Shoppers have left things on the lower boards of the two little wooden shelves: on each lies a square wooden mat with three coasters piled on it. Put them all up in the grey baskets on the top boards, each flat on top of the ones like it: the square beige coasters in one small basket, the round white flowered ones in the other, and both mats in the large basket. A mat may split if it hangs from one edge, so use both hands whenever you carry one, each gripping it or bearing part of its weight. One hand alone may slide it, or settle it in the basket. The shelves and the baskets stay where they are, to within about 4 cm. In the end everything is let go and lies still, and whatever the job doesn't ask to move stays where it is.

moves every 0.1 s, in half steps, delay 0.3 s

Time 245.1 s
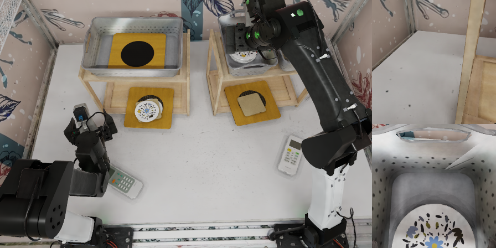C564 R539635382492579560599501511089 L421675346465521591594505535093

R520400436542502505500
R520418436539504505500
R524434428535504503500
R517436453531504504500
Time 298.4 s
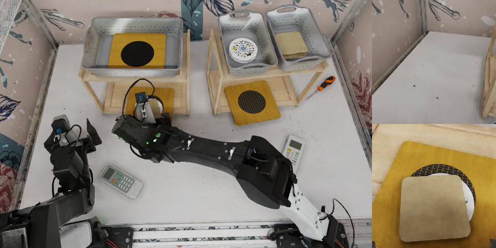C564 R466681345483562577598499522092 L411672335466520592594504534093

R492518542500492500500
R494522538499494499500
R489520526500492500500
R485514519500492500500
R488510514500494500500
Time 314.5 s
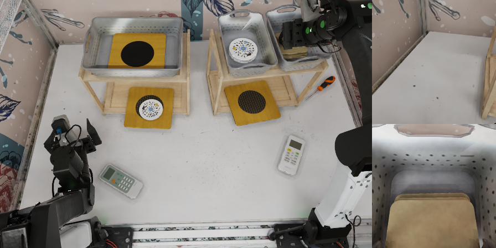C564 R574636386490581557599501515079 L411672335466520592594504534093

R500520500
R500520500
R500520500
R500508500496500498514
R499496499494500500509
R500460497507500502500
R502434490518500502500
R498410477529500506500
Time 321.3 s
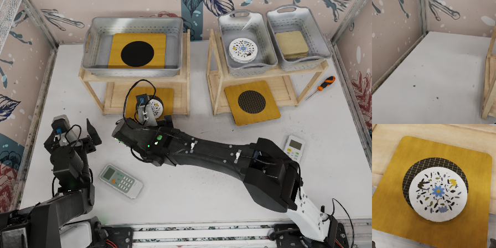C564 R468678341484564575598498522092 L411672335466520592594504534093

R490504525
R490506525
R492504521
R493500517
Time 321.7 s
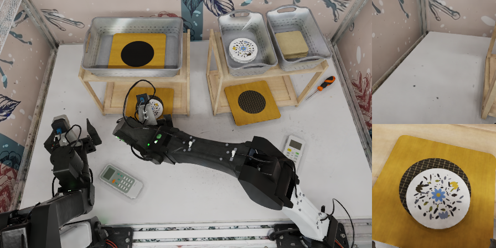C564 R468681344485563576598498521092 L411672335466520592594504534093

R494496514
R494494514
R495494512
R495494512
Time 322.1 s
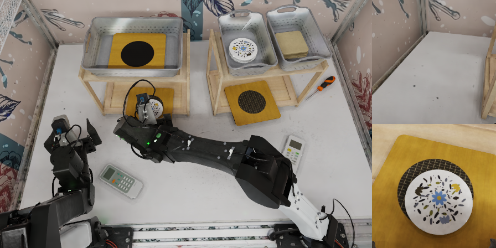C564 R467683345485563576598498521092 L411672335466520592594504534093

R495494512
R495494512
R495494512
R495494512
R495494512
R495494512
R498496510
R500500506
hold
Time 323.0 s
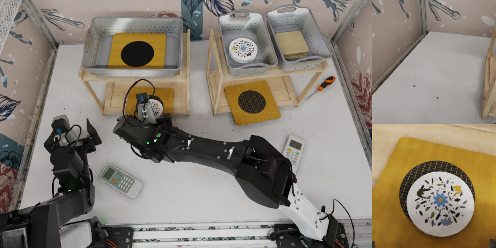C564 R467682346484563576598499522092 L411672335466520592594504534093

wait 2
R499510523
R499516541
R500516548
R503516545
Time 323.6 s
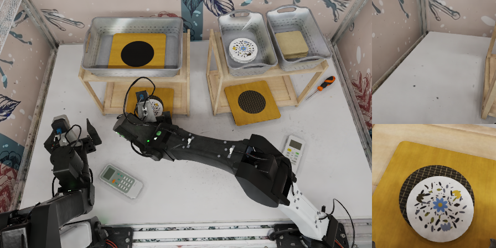C564 R467682347484563576598499522092 L411672335466520592594504534093

R498512534
R493508525
R492506521
R493506517
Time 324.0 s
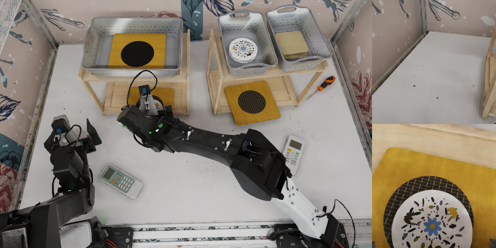C564 R468686355485563576598498520092 L411672335466520592594504534093

R494502511
R495506510
R498508510
R497512508
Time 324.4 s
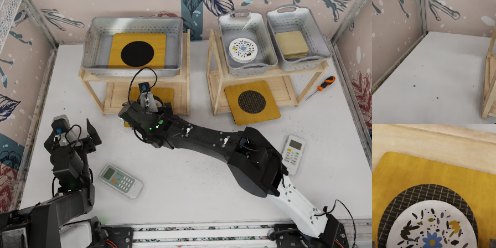C564 R467687357485563576598498521092 L411672335466520592594504534093

R497512506
R497506506
R498504504
R500504503
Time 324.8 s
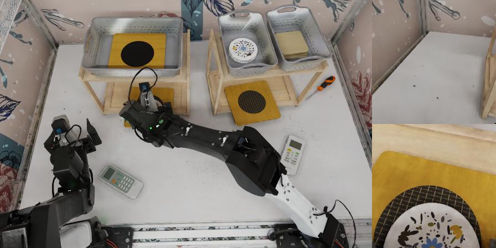C564 R467689359484563576598498521092 L411672335466520592594504534093

hold
R500504500
hold
hold
hold
hold
hold
R501504499
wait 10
R501504499
hold
hold
hold
R501502499500500500495
R501502499500500500495
R503502500500500500494
R503504500500500500494
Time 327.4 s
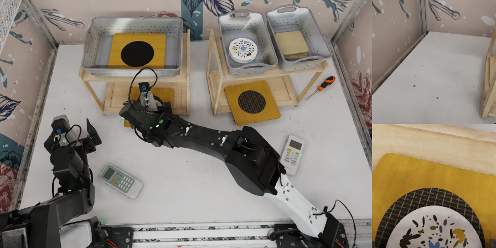C564 R466689359484562576598499522091 L411672335466520592594504534093

R503502500499500499494
R504502499499500499494
R504502499499500499494
R504502499499500499495
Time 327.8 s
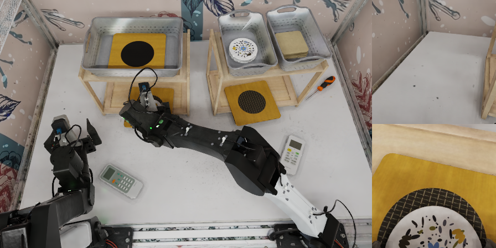C564 R466689359483562576598500522083 L411672335466520592594504534093

R504502499499500499495
R504488499499500499507
R504474499
R510468478
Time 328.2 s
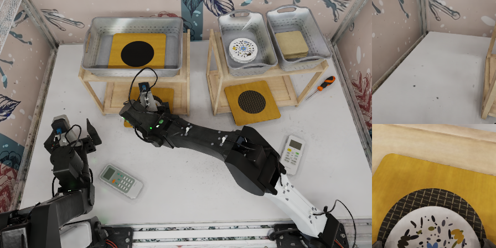C564 R466689359483562576598500522081 L411672335466520592594504534093

R513462458
R520454433
R524446413
R515444427
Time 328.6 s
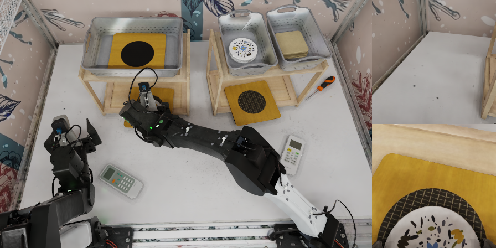C564 R466689359483562576598500522081 L411672335466520592594504534093

R521418425504504502500
R532392425507506505500
R564362437511510506500
R550368463512510511500
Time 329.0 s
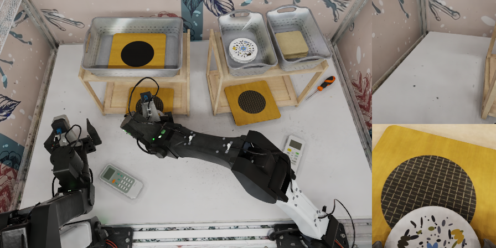C564 R469689348483565574597497524081 L411672335466520592594504534093

R565358482516512512500
R584362494515514511500
R612362493512514505500
R585378501514514506500
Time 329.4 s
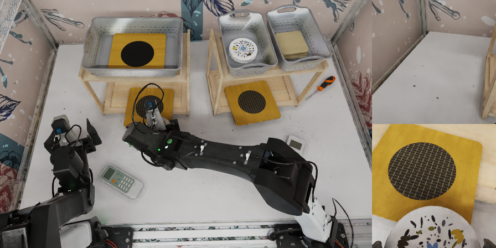C564 R475679338483566573597497525081 L411672335466520592594504534093

R590372507515514508500
R600378501514514504500
R622376495513512499500
R594390499513510502500
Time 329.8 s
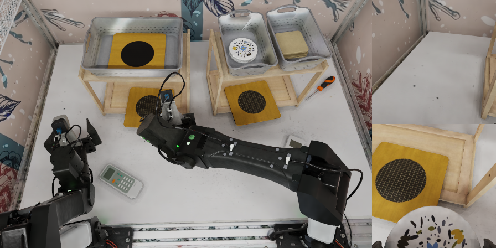C564 R486664337484563576598499522081 L411672335466520592594504534093

R596386499514510504500
R604390495513510499500
R622384492511510498500
R634370503513512499500
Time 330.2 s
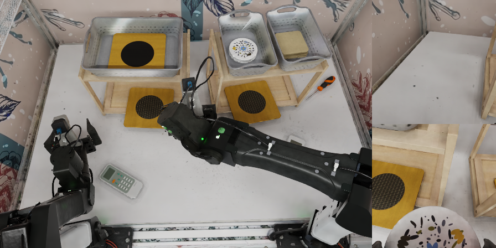C564 R499651337486561578598501518081 L411672335466520592594504534093

R600398501510508499500
R598408504509506498500
R595412519506502497500
R609392534507500502500
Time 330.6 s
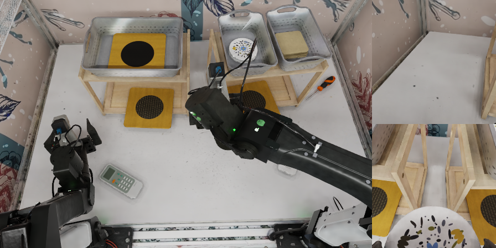C564 R515637338489558581599501513081 L411672335466520592594504534093

R596388537510500505500
R565402522511496506500
R536430508507492505500
R523448501506490503500
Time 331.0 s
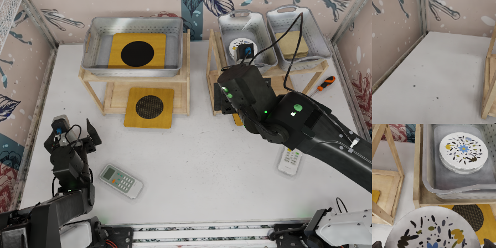C564 R531629344495559581600498508081 L411672335466520592594504534093

R521448502507492505500
R521446502508496506500
R517444501508496506500
R516444499510498508500
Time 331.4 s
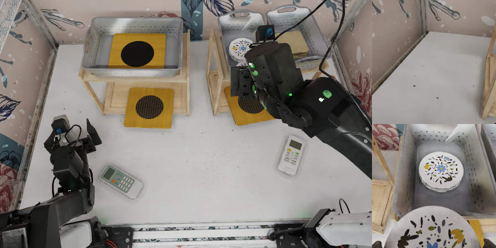C564 R537623348494559581600497509081 L411672335466520592594504534093

R517448501508498506500
R517452501508498506500
R513454499508498506500
R509458498508498506500
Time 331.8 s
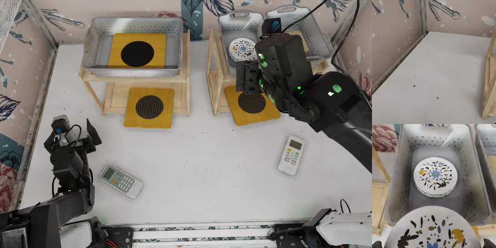C564 R540621350493559581599498510081 L411672335466520592594504534093

R505460493508498506500
R505460493508500506500
R505460493508500506500
R506460495510500505500
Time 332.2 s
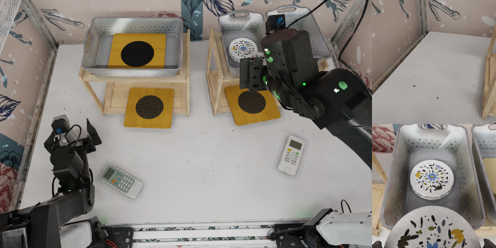C564 R541620351493559581599498511081 L411672335466520592594504534093

R504460496510500505500
R504460496508500506500
R504462496510502508500
R504462496510502508500
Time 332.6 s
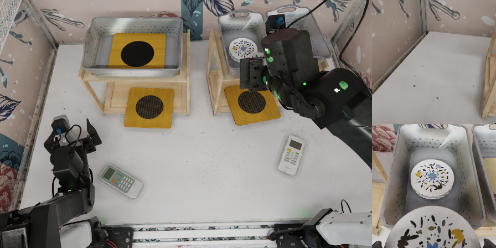C564 R541620350492559580599498511081 L411672335466520592594504534093

R504462496508502506500
R504462496510500505500
R504462496510500505500
R504464496508502506500
R504464496510502508500
R504464496510502508500
R504464496508502506500
R504464496508502506500
R504464496508502506500
R504464496510502508500
R504462496510502508500
R504466496508502506500
R504466496508502506500
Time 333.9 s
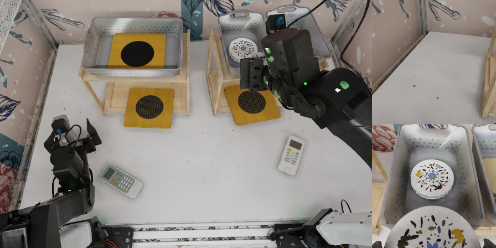C564 R541619350492559580599497511081 L411672335466520592594504534093

R504468496508502506500
R504470496508502506500
R504470496508502506500
R504470496508502506500
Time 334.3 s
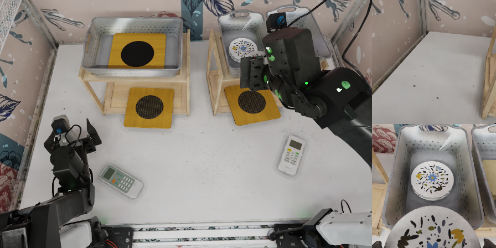C564 R541618350492559581599498511081 L411672335466520592594504534093

R502472526504502504500
R499474555501502504500
R494478580498502504500
R493490558
R490498552494496500500
R490496555493496501500
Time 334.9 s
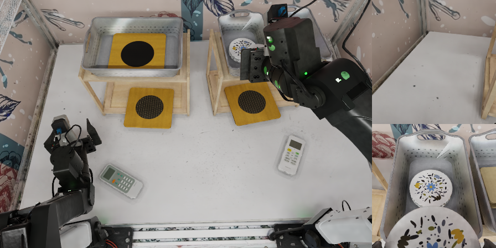C564 R541616356493558581600499509081 L411672335466520592594504534093

R488492573491496502500
R496498552493498501500
R497522538486496499500
R496536531479496498500
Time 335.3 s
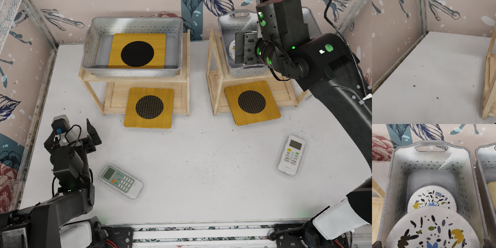C564 R540618368493562578600499509081 L411672335466520592594504534093

R494530535482496500500
R497542530479498500500
R502548511477498499500
R500536506480496499500
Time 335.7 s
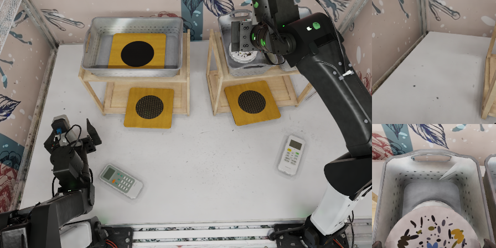C564 R539622378494567574600500509081 L411672335466520592594504534093

R499526501486496499500
R499520496489498499500
R500516492490498501500
R500512494493498501500
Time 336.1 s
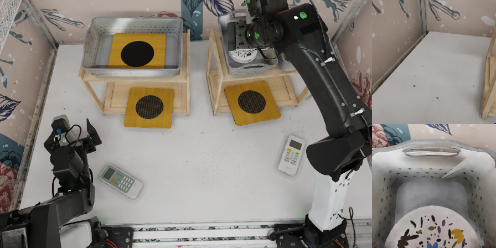C564 R538631382494575566600500509081 L411672335466520592594504534093

R500508494494500503500
R500508497496500501500
R500510497494500500500
R500512497
